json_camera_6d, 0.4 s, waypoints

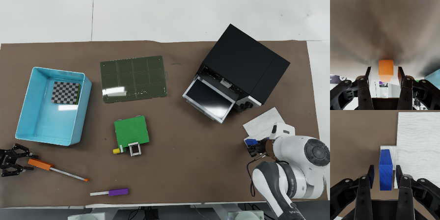R 402 158 811, 0 14 99, 88 -47 6, 40. L -600 240 822, 71 32 62, 30 -94 15, 50. Camera 877, 1 -14 -99
{"right": {"position": [0.402, 0.158, 0.811], "rotation": [-0.478, -0.870, 0.125, 0.879, -0.473, 0.065], "gripper": 0.040}, "left": {"position": [-0.600, 0.240, 0.822], "rotation": [-0.637, -0.081, 0.767, 0.298, -0.943, 0.148], "gripper": 0.050}}

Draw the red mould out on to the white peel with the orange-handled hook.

{"right": {"position": [0.401, 0.154, 0.810], "rotation": [-0.478, -0.870, 0.125, 0.878, -0.473, 0.071], "gripper": 0.040}, "left": {"position": [-0.600, 0.240, 0.822], "rotation": [-0.636, -0.082, 0.767, 0.297, -0.944, 0.146], "gripper": 0.050}}
